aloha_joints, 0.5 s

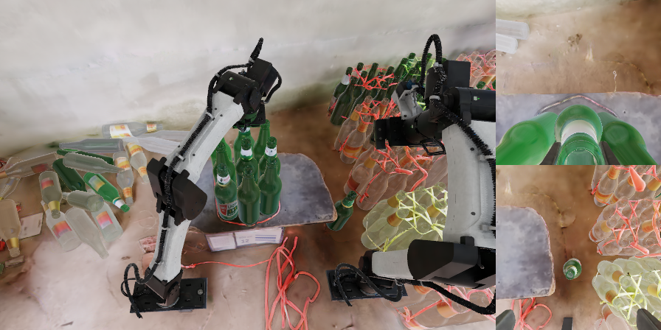R joints -13 77 99 -84 -6 -11, 276 -325 311, 48 -1 -88, -2 -100 0, 94. L joints -37 123 138 -80 -21 -34, 424 39 252, 53 5 -85, 4 -100 -3, 28. Camera -132 43 827, 56 -1 -83, -5 -100 -3
[-0.639, 2.148, 2.411, -1.394, -0.362, -0.587, 0.30, -0.225, 1.345, 1.722, -1.460, -0.099, -0.184, 1.00]

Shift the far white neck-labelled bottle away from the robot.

[-0.641, 2.125, 2.443, -1.398, -0.379, -0.590, 0.00, -0.225, 1.345, 1.722, -1.460, -0.099, -0.184, 1.00]
